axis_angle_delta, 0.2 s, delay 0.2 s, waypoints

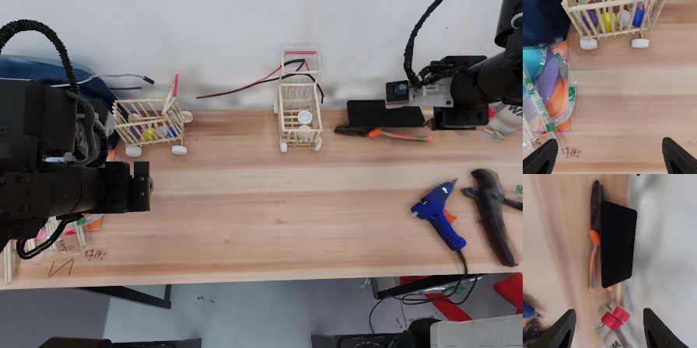R 392 -309 154, 46 1 -89, 89 0 46, 61. L 257 215 128, 45 0 -89, 0 -100 0, 94. Camera 57 4 545, 46 -3 -89, -3 -100 2

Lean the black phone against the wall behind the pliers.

right position: 2.0 -1.2 -3.9; rotation: -0.02 -1.00 -0.01 12.1; gripper: 5.1
left position: -0.1 0.0 0.0; rotation: 0.39 0.02 0.92 0.8
